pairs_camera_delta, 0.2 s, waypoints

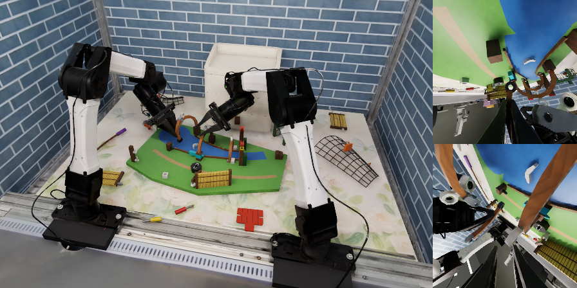R -52 -47 984, -82 55 14, 57 81 13, 24. L -139 -37 1018, 58 78 23, 66 -61 43, 8. Camera 704, 0 -79 -62

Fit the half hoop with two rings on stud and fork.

R: position x=+0 y=+0 z=+0 grip=+1 | L: position x=-2 y=+30 z=+10 rotation rx=-6.8 ry=-1.0 rz=-1.1 grip=-8
